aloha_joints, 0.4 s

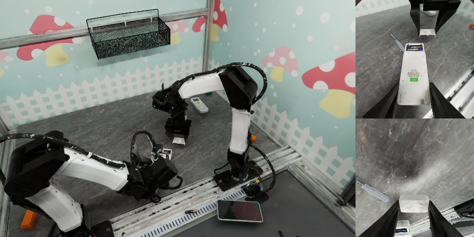R joints 34 95 67 -63 1 73, 229 -149 71, -3 -4 -100, -62 -79 5, 53. L joints -93 83 34 -5 -43 -41, 105 -8 73, 68 -45 -58, -57 -82 -2, 54. Camera -416 156 759, 71 -33 -63, -43 -90 -1
[-1.616, 1.441, 0.596, -0.083, -0.755, -0.720, 0.58, 0.599, 1.661, 1.161, -1.104, 0.010, 1.266, 0.57]

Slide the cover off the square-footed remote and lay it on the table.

[-1.616, 1.584, 0.519, 0.133, -0.756, -0.728, 0.14, 0.572, 1.721, 1.038, -0.888, -0.011, 1.180, 0.52]
